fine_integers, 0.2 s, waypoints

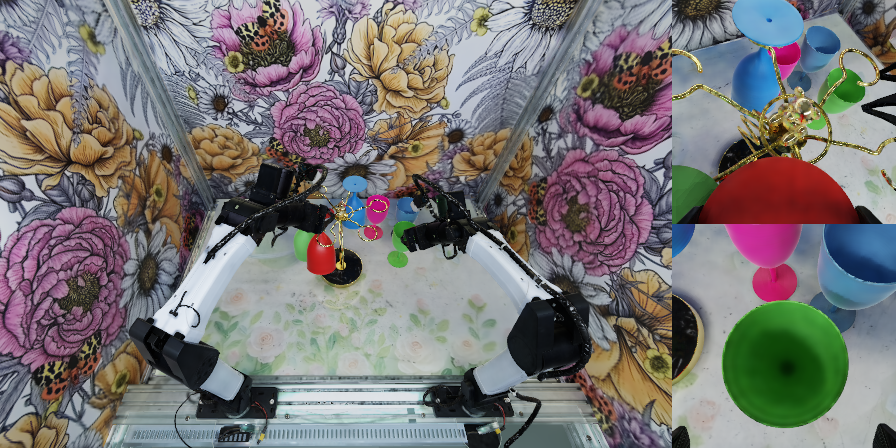R 408 -198 197, 56 28 -78, 40 -91 -4, 92. L 362 91 345, 56 -55 -62, -55 -81 22, 74. Camera -128 50 878, 65 0 -76, 0 -100 0
40781,-19780,19707,-27552,-5635,-9523,9222,36162,9111,34511,24136,-6063,10362,7413

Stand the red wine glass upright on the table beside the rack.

37406,-16670,23106,-25710,-3318,-8501,9340,32097,11672,33969,24136,-6084,10097,3383
